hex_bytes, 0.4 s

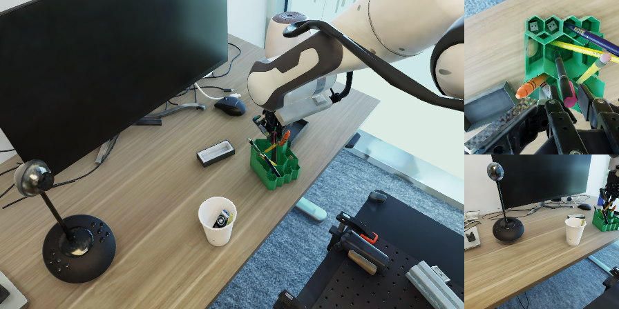R 114 713 694, -1 100 1, -87 0 -49, 26. Camera 842, 0 75 66, 100 0 0

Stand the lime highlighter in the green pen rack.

86D8BC50F8097FD7D2A4C
